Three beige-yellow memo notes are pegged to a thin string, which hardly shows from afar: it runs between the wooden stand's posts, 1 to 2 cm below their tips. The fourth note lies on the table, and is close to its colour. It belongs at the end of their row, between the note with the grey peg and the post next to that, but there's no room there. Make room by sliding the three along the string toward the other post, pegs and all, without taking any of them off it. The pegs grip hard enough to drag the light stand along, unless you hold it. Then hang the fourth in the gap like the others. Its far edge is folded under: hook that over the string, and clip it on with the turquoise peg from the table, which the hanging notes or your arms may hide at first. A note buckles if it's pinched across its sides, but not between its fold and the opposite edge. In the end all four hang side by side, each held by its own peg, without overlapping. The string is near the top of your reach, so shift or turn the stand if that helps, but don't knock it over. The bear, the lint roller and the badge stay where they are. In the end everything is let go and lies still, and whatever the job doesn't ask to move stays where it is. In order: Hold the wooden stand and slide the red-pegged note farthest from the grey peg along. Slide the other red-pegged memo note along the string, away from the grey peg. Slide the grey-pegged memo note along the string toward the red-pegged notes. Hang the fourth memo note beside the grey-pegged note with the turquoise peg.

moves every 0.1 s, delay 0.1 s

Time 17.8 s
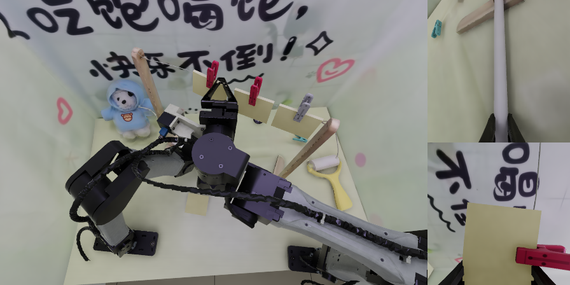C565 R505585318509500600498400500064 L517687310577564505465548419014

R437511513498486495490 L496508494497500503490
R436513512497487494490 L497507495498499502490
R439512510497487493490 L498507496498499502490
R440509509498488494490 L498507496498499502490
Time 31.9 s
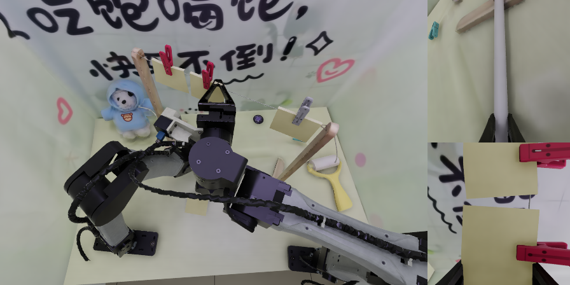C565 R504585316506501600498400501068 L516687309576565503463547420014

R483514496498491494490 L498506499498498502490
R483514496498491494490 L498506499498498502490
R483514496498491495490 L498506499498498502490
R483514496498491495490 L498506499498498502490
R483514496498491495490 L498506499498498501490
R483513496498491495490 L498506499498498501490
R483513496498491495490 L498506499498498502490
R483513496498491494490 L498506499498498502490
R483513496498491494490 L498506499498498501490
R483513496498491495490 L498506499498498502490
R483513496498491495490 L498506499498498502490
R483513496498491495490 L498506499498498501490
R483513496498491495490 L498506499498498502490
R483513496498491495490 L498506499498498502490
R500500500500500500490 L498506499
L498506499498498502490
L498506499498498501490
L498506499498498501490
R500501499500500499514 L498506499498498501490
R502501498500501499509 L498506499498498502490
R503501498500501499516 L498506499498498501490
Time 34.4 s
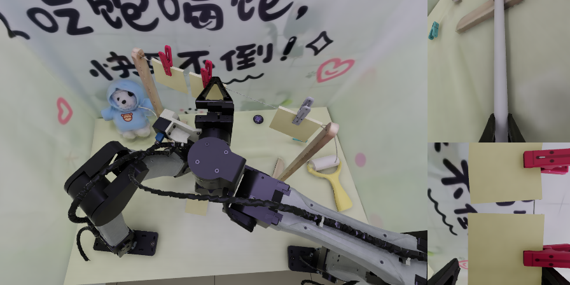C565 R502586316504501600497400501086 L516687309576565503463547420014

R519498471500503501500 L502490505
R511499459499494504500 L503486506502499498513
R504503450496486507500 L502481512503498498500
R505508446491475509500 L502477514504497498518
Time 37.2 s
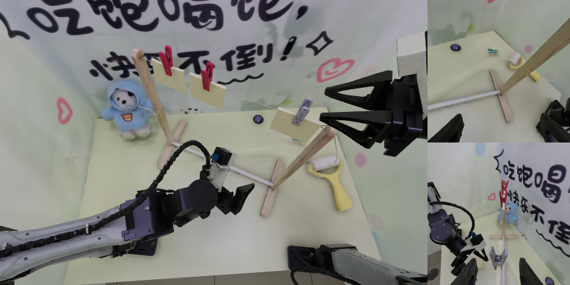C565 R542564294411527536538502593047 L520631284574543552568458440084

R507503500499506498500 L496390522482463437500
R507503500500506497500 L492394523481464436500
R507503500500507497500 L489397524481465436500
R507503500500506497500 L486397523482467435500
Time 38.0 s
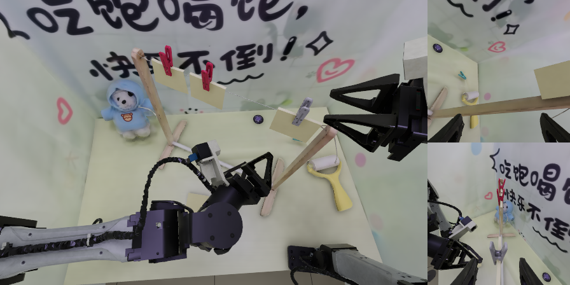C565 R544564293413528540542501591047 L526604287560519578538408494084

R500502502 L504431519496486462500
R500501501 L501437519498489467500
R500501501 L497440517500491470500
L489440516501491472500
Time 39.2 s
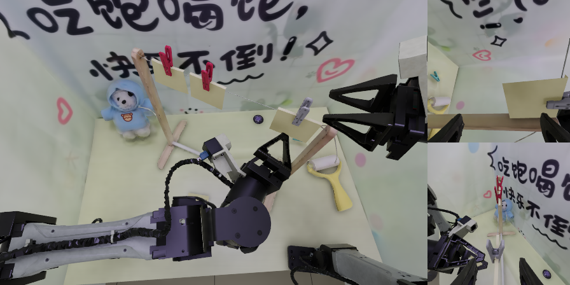C565 R544565294413529541543502590047 L532593291553509584515401502084

L496479501501499489500
L501491500501501494500
L503497499500501497500
L503500499
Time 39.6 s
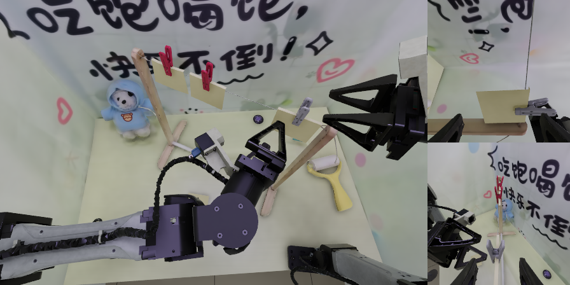C565 R544565294413529540543502590047 L530585292552503586503400501084

L503503499
L503503499
L503503499
L503503500
L502503500
L502503500
L502503500
L502503500
R493498507503503500500 L506503506500502501500
R486497514505505500500 L510502513500503501500
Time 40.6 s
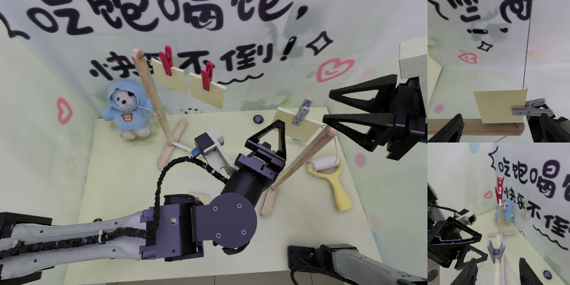C565 R544565294413529540543502590047 L530585292552502585502400501084

R480504514503504500500 L513501519
R478508510501502500500 L514499520501501500500
R486507508500502500489 L510497514501501500496
R492504506501503500489 L507497507
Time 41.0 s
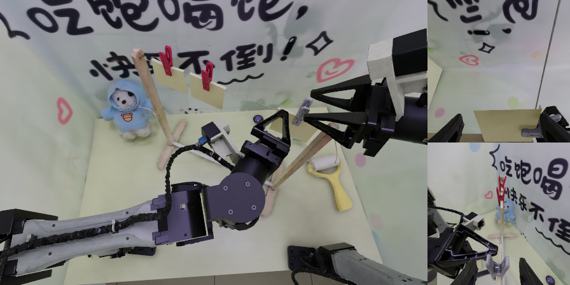C565 R538568296413529539541502591045 L533587299552503586504400502083

R497499504502503500494 L504495502
R498499502502503500500 L503496500
R499498501502503500500 L502497500
L501497501
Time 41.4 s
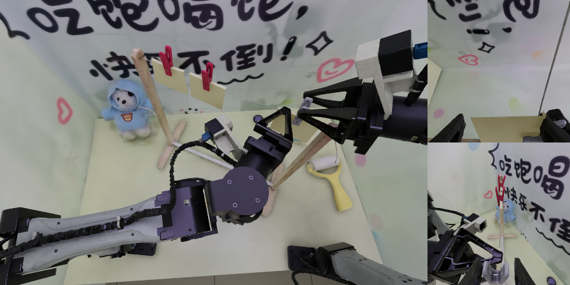C565 R537569297413529540542502591037 L534586300552503585504400502081

L501496501
L501497500
L501497500
L500498500
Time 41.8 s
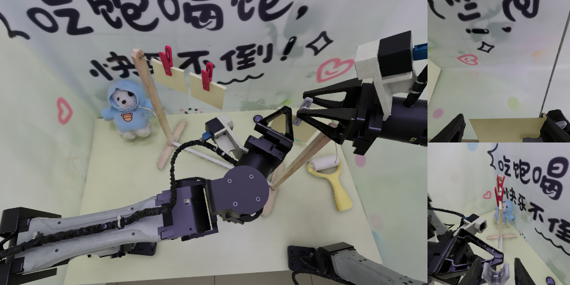C565 R536569297413529541543501590037 L534586300553503585503400501081

L500498500
hold
hold
hold
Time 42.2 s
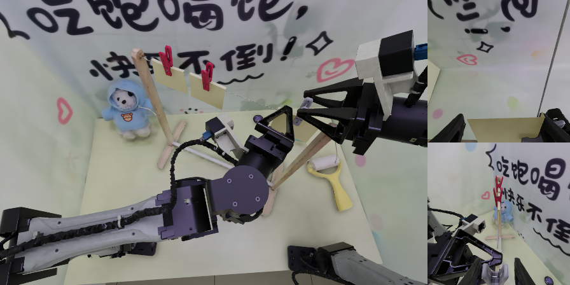C565 R536568297414529542544501590037 L535586300553502585503400501081

hold
hold
R499500499500499500493 L499498500500499500487
R499500498500499500493 L499497500499499499487
R499500498500499500490 L499497500499499499485
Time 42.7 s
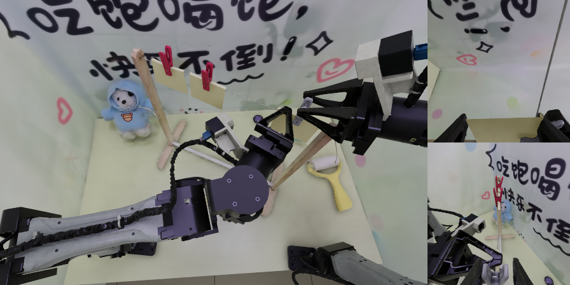C565 R536568297414529542544501590032 L535585300553502585503400501072

R499500498500499500493 L499500500499499500491
R500500499500500500482 L499500500499500499492
R500500499500500500485 L499500500499500499492
R500500499500500500492
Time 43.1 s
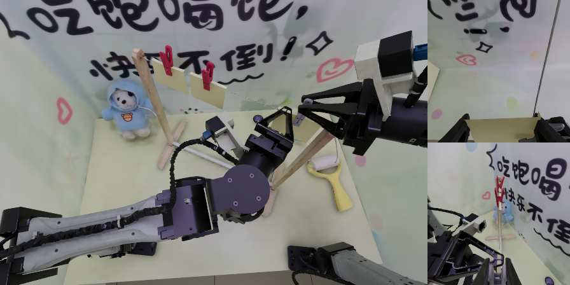C565 R536568297414528542544501590017 L535585300553502585503400501068

R500501500500500500495
R500501500499500500495
R500500500499500500495
R501498502500501500490 L499498499
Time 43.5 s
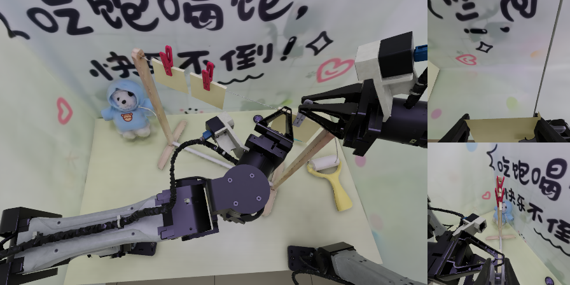C565 R536568297414528542544501590015 L535585300553502585502400501068

R501496503 L500497499
R499495507500503500504 L498496500500501501490
R497494510501504500500 L496496501
R490496514500504500500 L489499504500502501490
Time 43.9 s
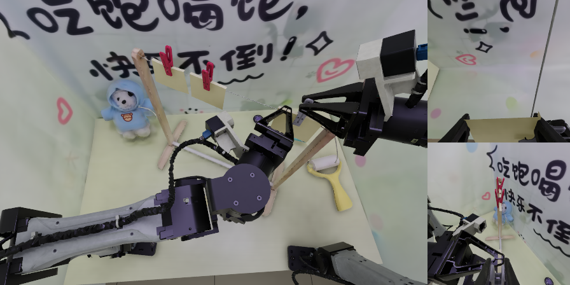C565 R536568297414528542544500590015 L535584300553503585503400502068

R484496518501504500500 L482500507500503501490
R476496521501504500500 L473501510
R472497521501503501500 L468502511
R470499521 L466502512
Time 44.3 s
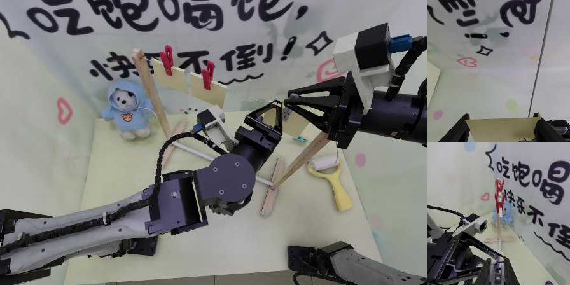C565 R529568300414529543544500590015 L529584303553504584503400502068

R470499520499502501500 L466502513
R472499518499501500500 L468501513501500499490
R473500515 L469500512
R481501511498500500500 L476501509501499499490
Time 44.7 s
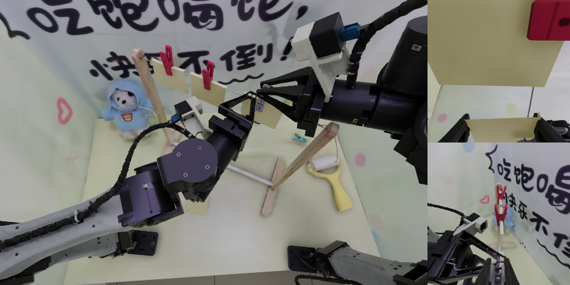C565 R519568305414529542544499590015 L519584308554504584503400503068

R486503507 L481501506
R493502504 L488500503
R496502502 L492500502
R497502502 L493500501
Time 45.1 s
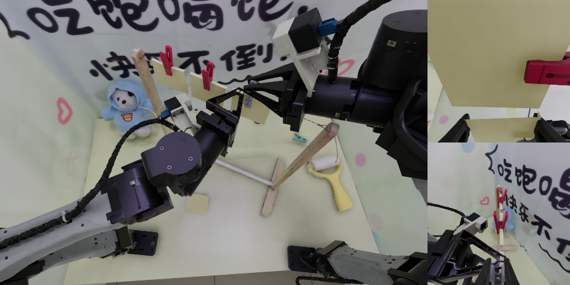C565 R515568307414529542544499590015 L515585310554504584503400503068

R498502502 L493500501
R498502502 L493500501
R498502502 L493500501
R498501502 L495500501
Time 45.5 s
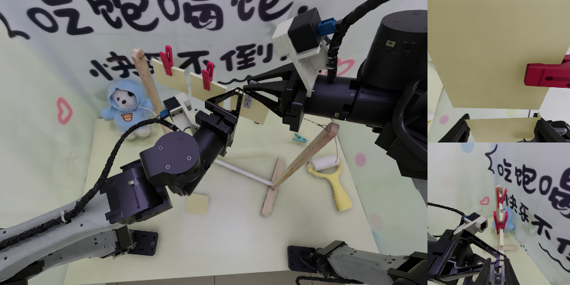C565 R515569307414529542544500590015 L514585310554504584503400503068

L497499500
L499498500
L499498500
L499498500
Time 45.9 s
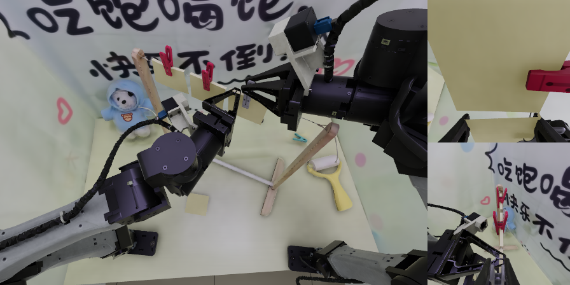C565 R514569307414529541543501590015 L513585311554503584503400502068

hold
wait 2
R501501501 L500499501501499500490
R502502503 L501499502
R502504503 L501502502
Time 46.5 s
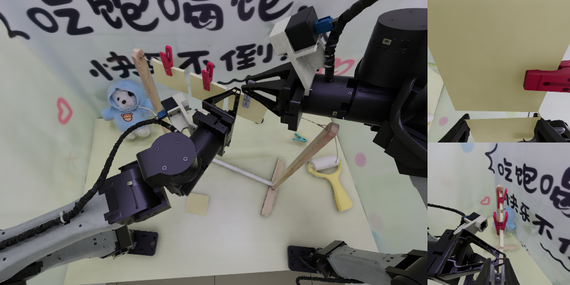C565 R514569307414529541543501590015 L513585311554503584503400502068

R501505502 L501505502
R500505501500500500514 L501505502
R500505501 L501504501
R500502500501500500507 L500502501
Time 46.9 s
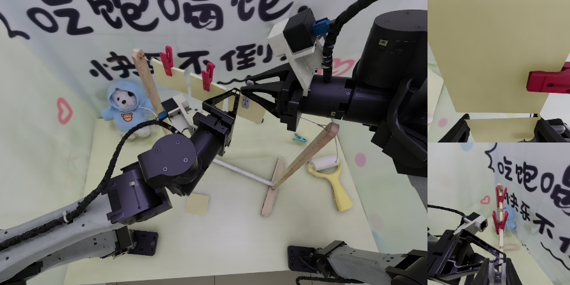C565 R514570307414530541544502590023 L513585311553502585502400501068

L501503500
R501498499502500501510 L501504499499500501514
R501498499502500501511 L501504499
R504499493500498500512 L501504499499500501513
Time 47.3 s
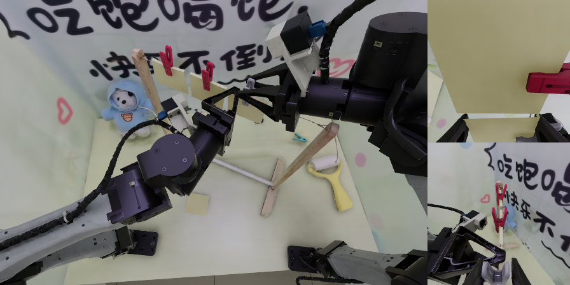C565 R514571308414531541544502590034 L513585311552501585501400501076

R508502487497497498506 L502502498
R515496482496496498500 L498503496499500501500
R521489479497495498500 L494505494498498502500
R535480480502500498500 L489505487499497502500
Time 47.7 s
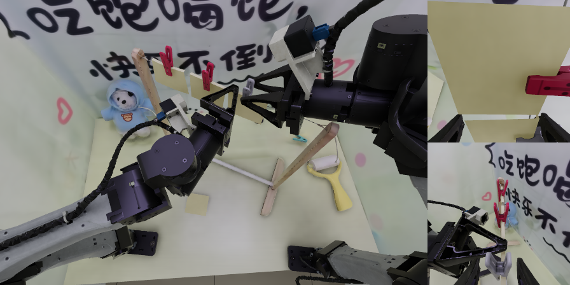C565 R517571306414533539543504590042 L512585311551501586501400501083

R543481483504503497500 L486506480499497503500
R546496509502509493500 L488515470500500508500
R544505533501513490500 L490521465501503514500
R538524549498514486500 L499535465503508526500
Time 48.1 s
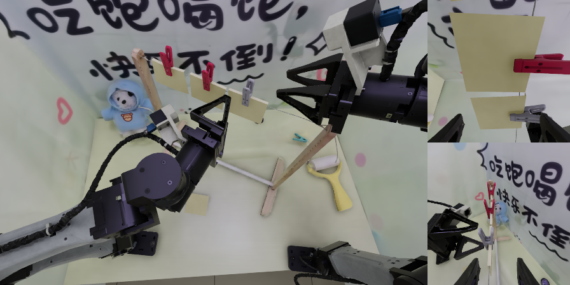C565 R531564306419533548551499586042 L508585303552501586502400500083

R534545558493513481500 L507545469505512535500
R533564548488511477500 L513556480507514544500
R534569536487508474500 L517563488508517550500
R534572519486505472500 L515565491508520552500
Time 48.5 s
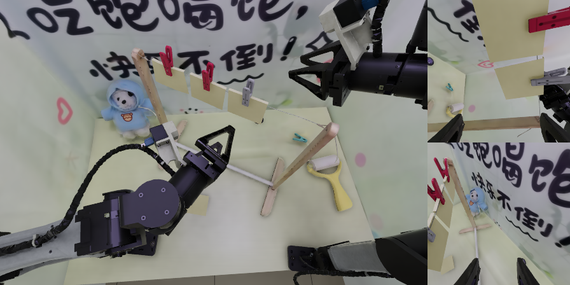C565 R541576323433548556562495579042 L509594294559511580528404493083

R533574511485502470500 L514568490507524553500
R535578510483500469500 L504564488507527552500
R537582511481500469500 L497560485508529550500
R540584512480499468500 L490555481508532547500
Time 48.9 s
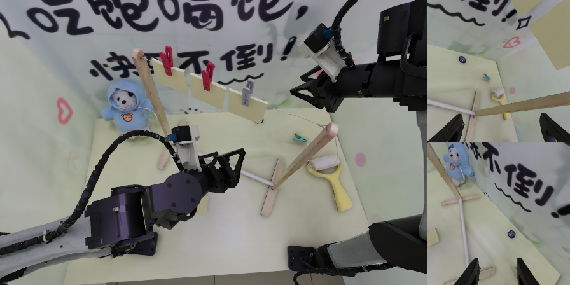C565 R550596328450571550562489578042 L511611292563535569566428476083

R542582511480498468500 L485552478508534545500
R542579509480496468500 L481552477507535543505
R543577507479495468500 L479553477506536542505
R543577505478494469500 L478556478504537542500
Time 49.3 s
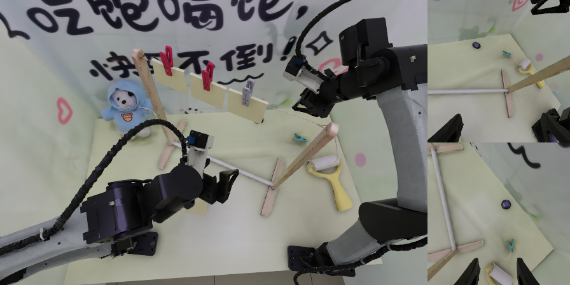C565 R561619333474590534557486581042 L506624288563555554577461450087

R544577504478493469500 L477559478503538542500
R545576503477493470505 L477559479502539541500
R546574503478493471505 L475558480500539540500
R543574503478493474500 L473556481499540539500
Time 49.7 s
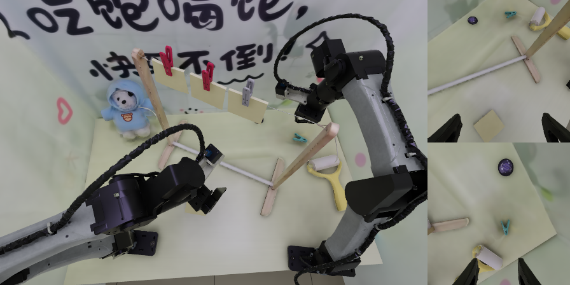C565 R571642336500599515549487586046 L500638284554575538565492424088

R541574502478493477500 L471553482498540538500
R533568502482494482500 L470551482497541536505
R526562501484495487500 L469549482495541535505
R517549499488496491500 L470548482493539533500
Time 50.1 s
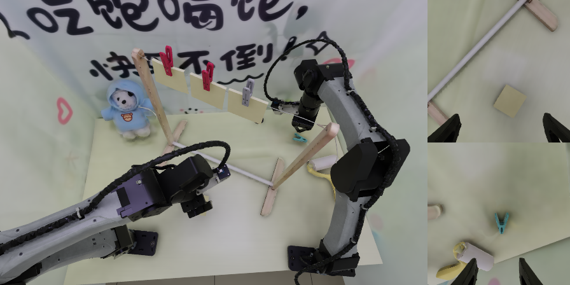C565 R581664339519598498543494590047 L493652281535591522533510406091

R512540499491497494500 L470548482491538532500
R508529496492497496500 L474546484491532526500
R507523494492498497500 L477544487490526522500
R506516492492498498500 L479541487491517517500
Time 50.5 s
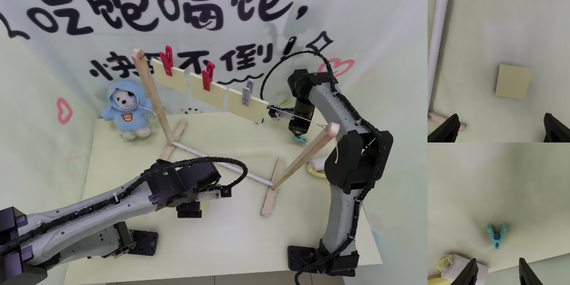C565 R583675342523597494541496591047 L486665278514599510496510401092

R506512491493499498500 L482538488491511513500
R506509490493499498500 L484530489493506509500
R506508490493499498500 L487522490494503507500
R506508489493499498500 L491514492495501505500
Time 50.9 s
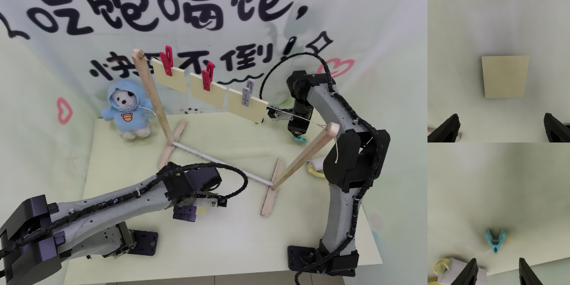C565 R583676342524597494541496591047 L482675276504600504484504401092

R506507489493499498500 L492509493495500505500
R505507489493499498500 L493507493495500505500
R503506490494499499500 L492506493495500505500
R502503493496499499500 L492506493495500505500
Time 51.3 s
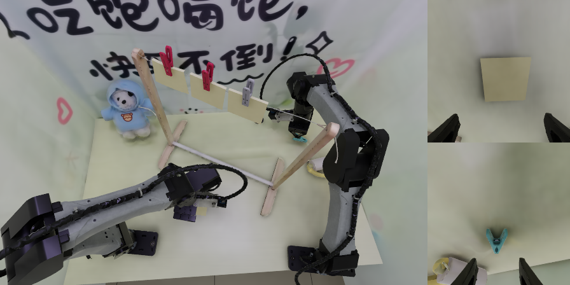C565 R584678341525596491540498592047 L482677276504600504483505402092

R500500496 L492506493495500505500
R500499498 L492505493495500504500
L493502494496500503500
L495501496497500502500
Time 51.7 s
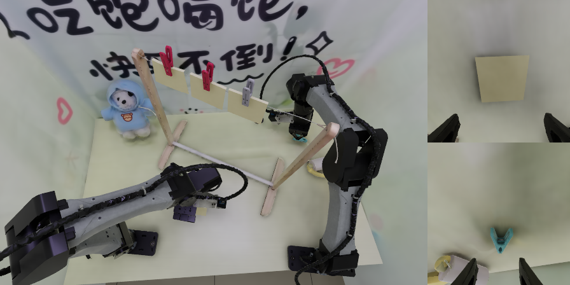C565 R585678339526596488540501592047 L481678276501600502483502402092

L497500497
L498500498
hold
hold
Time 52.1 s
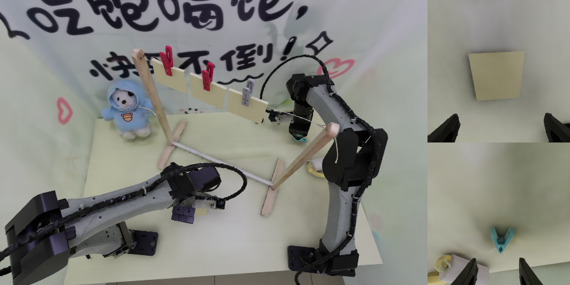C565 R585678339526596488540501592047 L480678275500600499483499402092

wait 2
R500507507502502502500 L506510505502499498500
R501514513504504503500 L511520509503499496500
R501521511503504503500 L508527508503499497500
R501526507502504503500 L504527505502499498500
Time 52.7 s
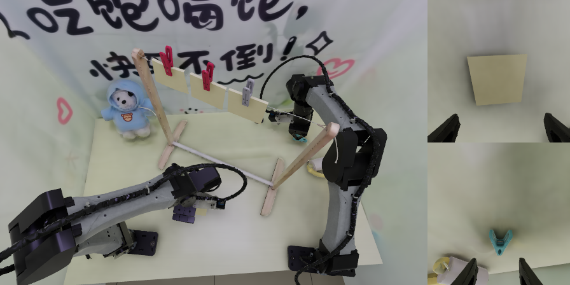C565 R585680340526596488540501592047 L480682275499600499483499401092

R500522504501503502500 L504521504502499498500
R498519503501503502500 L504516504502499498500
R497514504502502502500 L505511505502499498500
R498511502502502502500 L504508504502499498500
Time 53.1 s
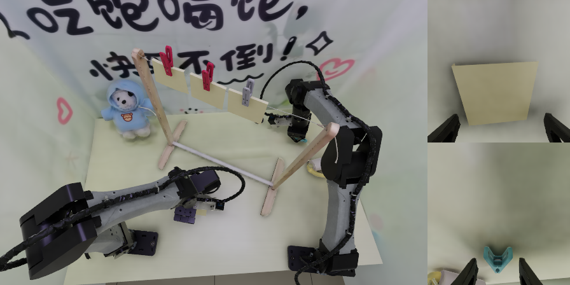C565 R586686340526596487541502591047 L480688275499600499483498401092

R498508503502502502500 L502507503502499498494
R497504504502502502500 L500507501501500499494
R497503505502503502500 L499506500
R497503505502503502500 L499505499
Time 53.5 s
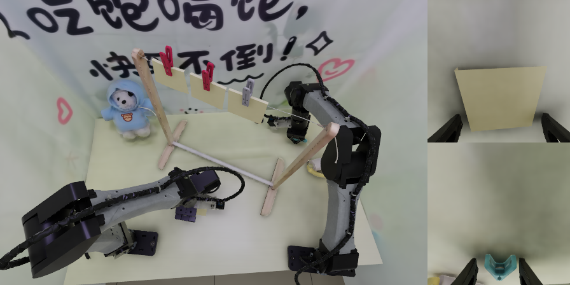C565 R586688339526596486541502591047 L480690276500600500483500401087

R497503505502502502500 L499505498
R497503505502502502500 L498505498
R498503505502502502500 L499505499
R498502505502502502500 L499505499
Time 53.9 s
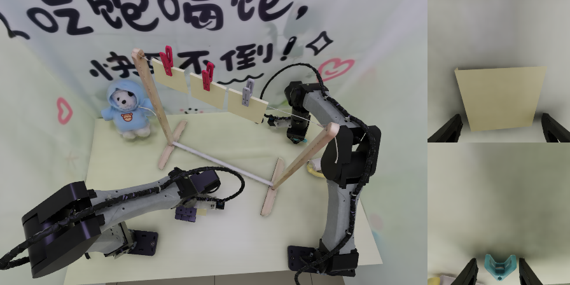C565 R586688339526596486542502591047 L480690276500600500483500401087

R498502505502501502500 L499505498
R498502504 L499505498
R499502502 L499505499
R499502501 L499505499
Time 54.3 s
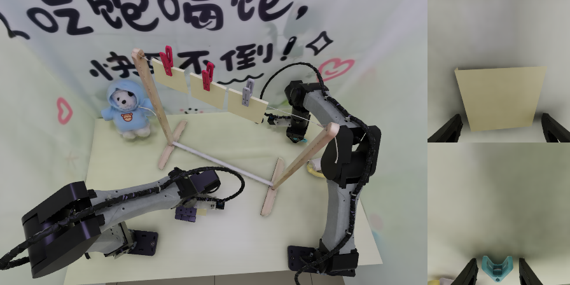C565 R586688340524596488543501590047 L480690276500600500483500401087

L499505499
L499505498
L499505499
R500502499 L498505498
L498505498
L498505498
L498505498
L498505498
L498505498
R500502499500500501484 L498503499500500501489
R499501499500500501483 L499502500500500500489
R498501498499500501475 L499502499500500500483
